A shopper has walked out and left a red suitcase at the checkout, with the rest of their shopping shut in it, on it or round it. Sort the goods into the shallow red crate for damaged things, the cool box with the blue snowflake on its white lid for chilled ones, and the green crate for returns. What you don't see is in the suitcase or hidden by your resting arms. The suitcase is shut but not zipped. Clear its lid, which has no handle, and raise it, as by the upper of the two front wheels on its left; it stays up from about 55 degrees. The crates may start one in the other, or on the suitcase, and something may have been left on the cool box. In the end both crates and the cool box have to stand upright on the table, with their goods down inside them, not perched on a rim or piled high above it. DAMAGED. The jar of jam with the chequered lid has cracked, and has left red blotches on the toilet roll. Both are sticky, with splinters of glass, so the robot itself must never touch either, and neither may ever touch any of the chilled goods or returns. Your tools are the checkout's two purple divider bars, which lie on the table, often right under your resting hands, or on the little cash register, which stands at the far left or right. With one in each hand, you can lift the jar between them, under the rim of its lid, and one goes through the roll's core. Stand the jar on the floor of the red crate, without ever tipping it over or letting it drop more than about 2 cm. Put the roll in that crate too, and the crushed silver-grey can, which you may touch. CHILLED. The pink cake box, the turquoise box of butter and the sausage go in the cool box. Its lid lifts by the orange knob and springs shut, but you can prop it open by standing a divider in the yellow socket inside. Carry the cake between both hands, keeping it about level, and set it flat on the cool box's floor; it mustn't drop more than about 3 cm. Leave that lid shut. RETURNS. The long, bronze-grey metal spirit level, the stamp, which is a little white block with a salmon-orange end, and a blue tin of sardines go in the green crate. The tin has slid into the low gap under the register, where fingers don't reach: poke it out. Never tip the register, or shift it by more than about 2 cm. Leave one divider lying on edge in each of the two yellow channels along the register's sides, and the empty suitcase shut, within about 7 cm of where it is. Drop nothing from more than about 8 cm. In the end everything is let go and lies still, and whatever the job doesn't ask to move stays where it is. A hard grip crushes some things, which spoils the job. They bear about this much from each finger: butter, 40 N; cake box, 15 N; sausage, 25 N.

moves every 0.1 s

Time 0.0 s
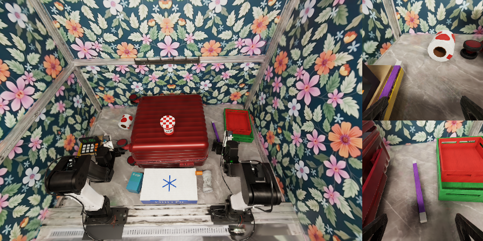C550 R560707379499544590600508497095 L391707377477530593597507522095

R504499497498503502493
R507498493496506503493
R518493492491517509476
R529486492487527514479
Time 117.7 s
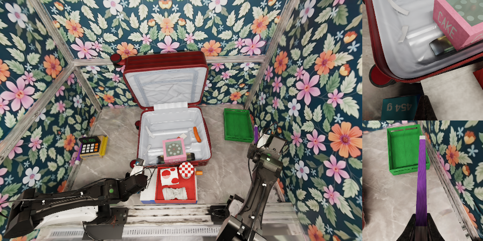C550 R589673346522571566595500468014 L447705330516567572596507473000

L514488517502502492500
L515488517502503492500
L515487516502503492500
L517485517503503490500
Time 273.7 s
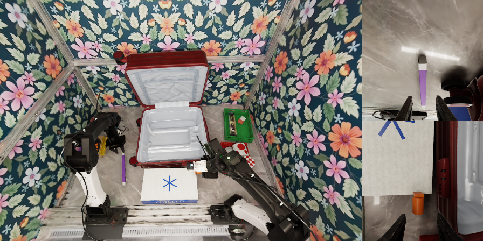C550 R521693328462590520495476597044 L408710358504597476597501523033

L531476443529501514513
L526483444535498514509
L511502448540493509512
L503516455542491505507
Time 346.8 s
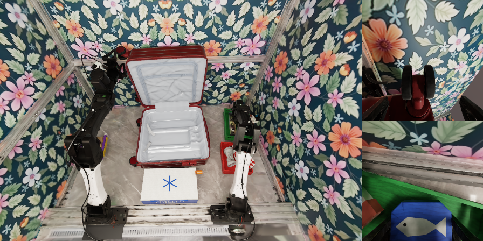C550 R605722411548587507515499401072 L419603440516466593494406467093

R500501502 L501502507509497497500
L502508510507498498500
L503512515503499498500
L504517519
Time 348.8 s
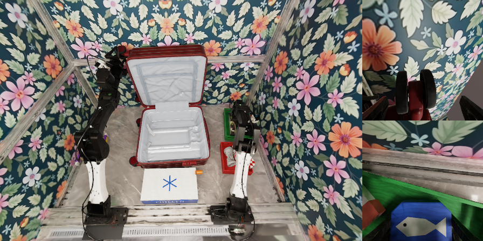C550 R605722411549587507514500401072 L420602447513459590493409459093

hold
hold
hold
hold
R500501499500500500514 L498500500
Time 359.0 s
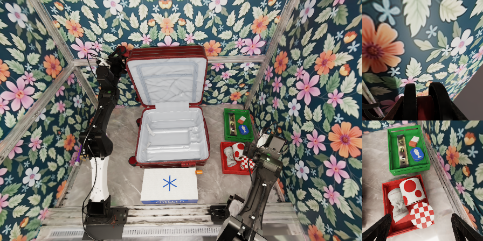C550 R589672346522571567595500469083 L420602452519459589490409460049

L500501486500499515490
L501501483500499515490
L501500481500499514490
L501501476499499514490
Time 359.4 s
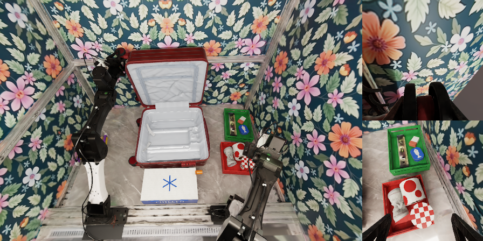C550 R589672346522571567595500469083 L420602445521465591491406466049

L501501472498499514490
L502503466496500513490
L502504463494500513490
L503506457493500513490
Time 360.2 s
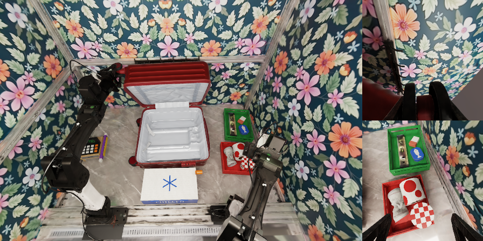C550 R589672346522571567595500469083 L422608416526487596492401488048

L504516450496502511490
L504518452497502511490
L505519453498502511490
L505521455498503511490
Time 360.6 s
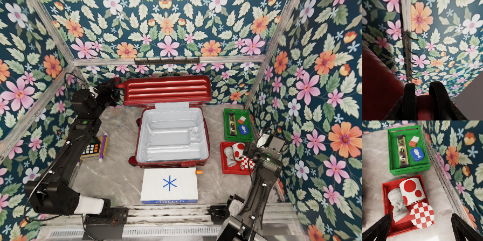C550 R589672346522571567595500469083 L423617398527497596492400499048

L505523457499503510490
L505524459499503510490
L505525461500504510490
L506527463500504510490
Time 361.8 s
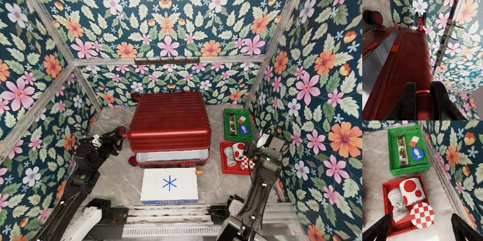C550 R589672346522571567595500469083 L425659359532515594493402518047

L505517489512502508490
L505512493512502508490
L505510495512502508490
L505503497513503508490
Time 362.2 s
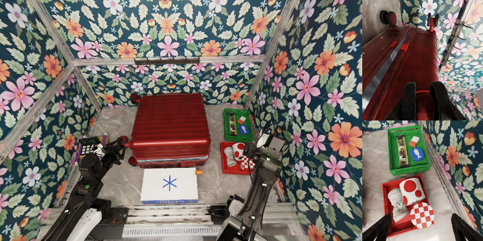C550 R589672346522571567595500469083 L425671354532515594493402518047

L505500499513503508490
L505498500513503508490
L506497500513503508490
L506494501512503508490
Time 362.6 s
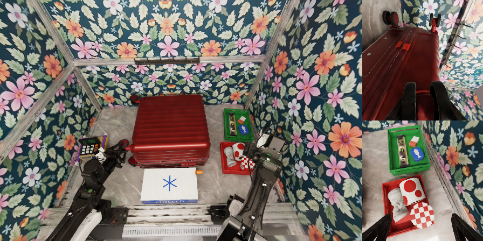C550 R589672346522571567595500469083 L425675353532512594493401515047

L506496501509503508490
L506497502507503508490
L506497502506503508490
L506497503505503508490
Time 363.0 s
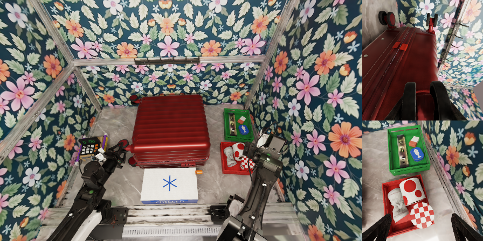C550 R589672346522571567595500469083 L425675353531509595493401511047

L506497503505503508490
L506497503505503508490
L506497503505504508490
L506495502505504508490
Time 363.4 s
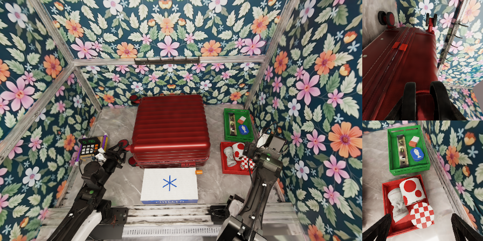C550 R589672346522571567595500469083 L425675353531508595493401511047

L506495502505503508490
L506495502505504508490
L506495502505503508490
L506495501505503508490
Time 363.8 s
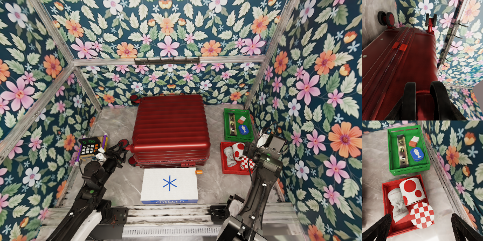C550 R589672346522571567595500469083 L425675353531508595493401510047

L506495500504504508490
L505496500504503508490
L505496500504503508490
L505496500504504508540
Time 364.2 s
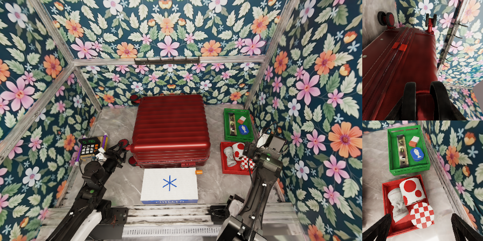C550 R589672346522571567595500469083 L425674353532506595492401509054

L505496500504504508540
L504501500503502510530
L500512502498499511507
L498515502497498511500
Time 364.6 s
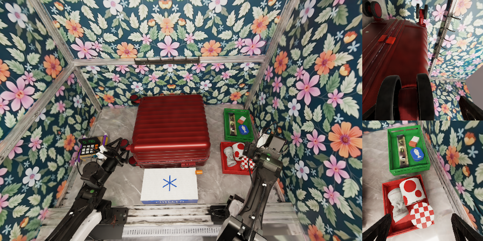C550 R589672346522571567595500469083 L428670353537500593491400504091

L495515503497497511500
L495514502497497509500
L495512502497498507500
L494509499497498505500
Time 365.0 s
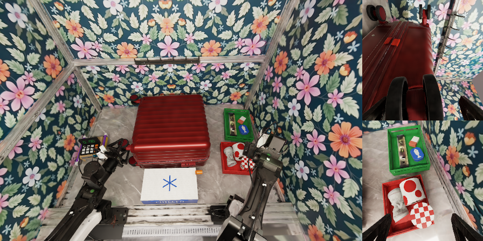C550 R589672346522571567595500469083 L428673353536505593498400506091

L491505497498499503500
L485501492
L480499487
L480499484500501501500
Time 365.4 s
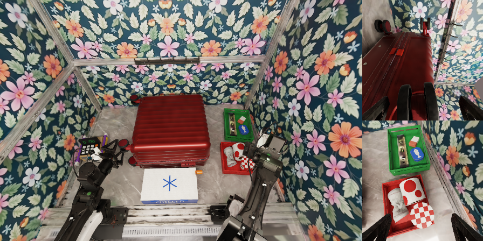C550 R589672346522571567595500469084 L420672351529505595500400505091

L482502484499503501500
L475501489497498500500
L466496494497492499500
L461490499499486499500
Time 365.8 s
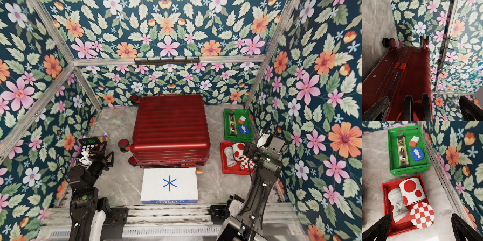C550 R589672346522571567595500469084 L408672349520506598500400506091

L460486503500483499500
L469490504500486499500
L474494505499489498500
L484497502500493499500
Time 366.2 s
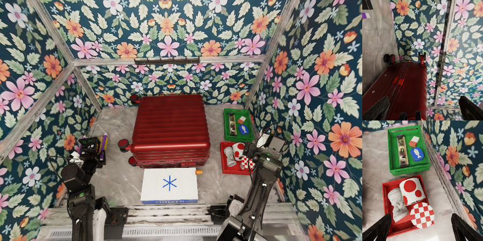C550 R589672346522571567595500469084 L397668350504507600499400507091

L491497501501496499500
L497496500
L498496500
L498496500
L498496500
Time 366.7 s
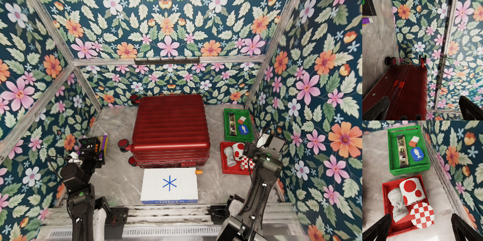C550 R589672346522571567595500469084 L396668350502508600498400508091

L499496500
L499496500
L500497500
hold
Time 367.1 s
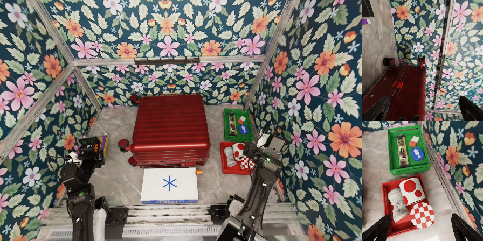C550 R589672346522571567595500469084 L395667350501506600498400506091

hold
hold
hold
hold
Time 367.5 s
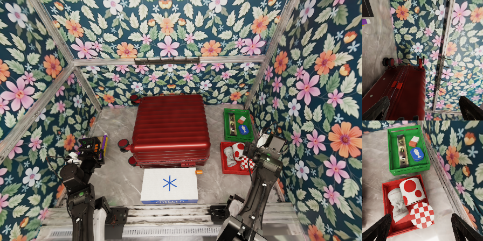C550 R589672346522571567595500469084 L395667350501506600498400506091

hold
hold
hold
hold
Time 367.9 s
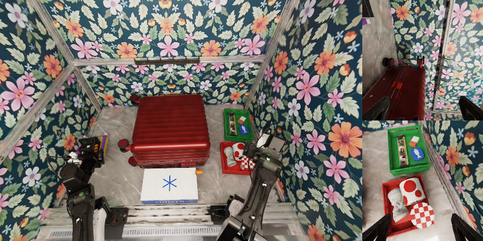C550 R589672346522571567595500469084 L395667350501506600498400506091

hold
hold
hold
hold
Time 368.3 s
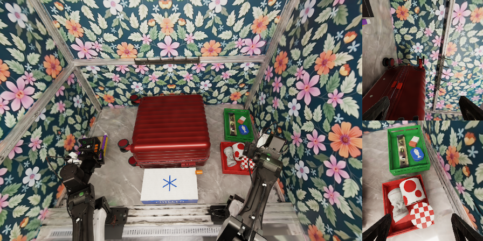C550 R589672346522571567595500469084 L395667350501506600498400506091

hold
hold
hold
hold
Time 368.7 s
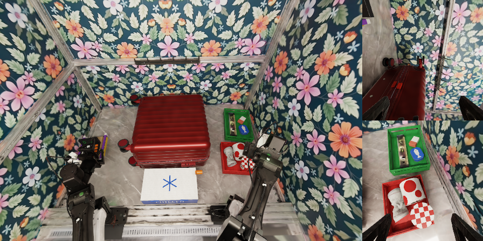C550 R589672346522571567595500469084 L395667350501506600498400506091

done
